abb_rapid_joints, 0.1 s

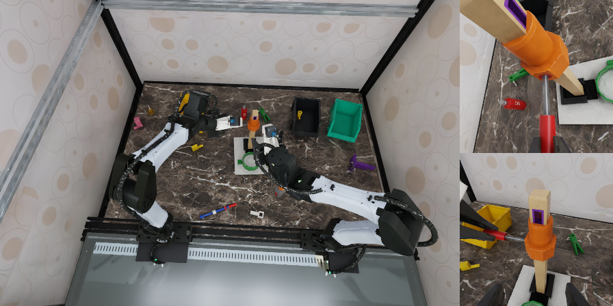R joints 56 75 41 14 33 12, 299 -33 228, 90 35 -28, 35 -94 -4, 52. L joints -21 91 68 -22 32 66, 372 76 200, 38 -70 -60, -87 -6 -49, 13. Camera -156 48 978, 46 3 -89, 5 -100 0
T_ROB_R: MoveAbsJ [56.2,74.9,41.3,14.3,32.7,12.4], vmax, fine, tool0;
T_ROB_R: g_MoveTo 51.8;
T_ROB_L: MoveAbsJ [-21.2,91.1,68.0,-22.1,31.7,65.8], vmax, fine, tool0;
T_ROB_L: g_MoveTo 12.6;

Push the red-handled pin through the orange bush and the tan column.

T_ROB_R: g_MoveTo 52.0;
T_ROB_L: MoveAbsJ [-21.1,91.6,65.0,-18.8,31.4,65.6], vmax, fine, tool0;
T_ROB_L: g_MoveTo 6.4;
